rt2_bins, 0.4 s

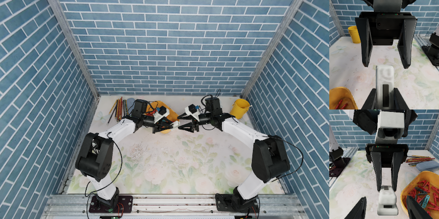R 329 -27 226, -2 97 -24, 100 2 0, 59. L 331 22 202, 0 -96 -27, -100 0 3, 25. Camera -132 66 881, 64 -2 -77, 0 -100 2

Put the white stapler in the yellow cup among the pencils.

0 128 128 128 129 128 128 93 128 128 128 128 128 128 255
